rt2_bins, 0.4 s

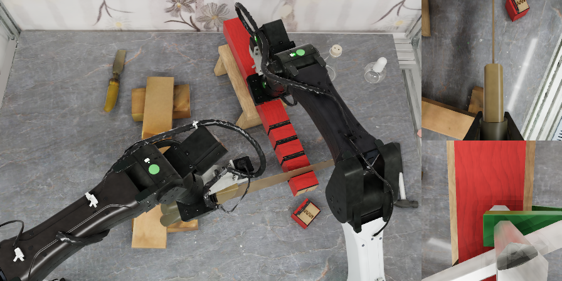R 487 -117 124, 31 11 -94, 33 -94 0, 50. L 211 14 192, 10 -32 -94, -95 -32 1, 25. Camera -1 -1 958, 40 1 -92, 1 -100 -1

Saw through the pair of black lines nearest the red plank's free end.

0 128 128 128 128 128 128 231 138 127 139 110 115 142 217
